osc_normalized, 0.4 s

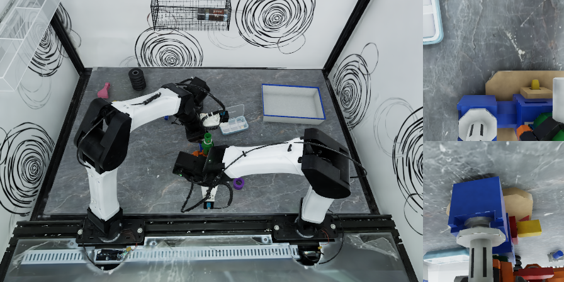R 184 -4 92, 56 0 -83, 5 100 3, 34. L 301 15 97, 2 -36 -93, -99 -15 4, 34. Camera -196 20 860, 53 -4 -85, -3 -100 3

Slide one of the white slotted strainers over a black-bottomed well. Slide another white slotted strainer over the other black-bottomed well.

[-0.145, -0.056, 0.200, -0.062, 0.017, -0.004, 0.27, -0.047, 0.095, 0.210, 0.010, 0.028, -0.002, 0.26]
